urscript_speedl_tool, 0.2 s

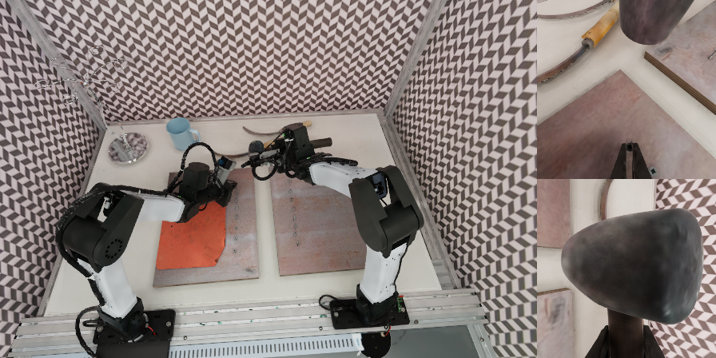R 12 720 577, -43 59 69, -11 -79 61, 24. L -124 795 494, 54 57 62, 78 -7 -62, 5. Camera 847, -1 84 54, 100 1 0

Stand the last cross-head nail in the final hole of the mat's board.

speedl(in_tool([0.000, 0.000, 0.000, 0.00, 0.00, 0.00]), a=5) # right
rq_move(255) # right
speedl(in_tool([-0.009, -0.003, 0.007, 0.01, -0.02, -0.04]), a=5) # left
rq_move(255) # left
